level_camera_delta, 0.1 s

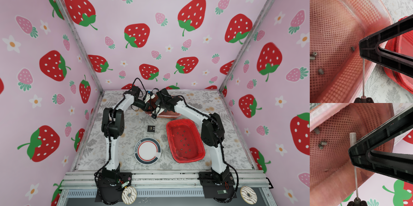R 31 731 584, -27 75 60, -75 -55 35, 6. L -13 756 555, 81 58 -2, 39 -57 -72, 4. Camera 878, 0 77 63, 100 0 0

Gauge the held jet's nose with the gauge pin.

R500500500500500501495 L501500504503501500496
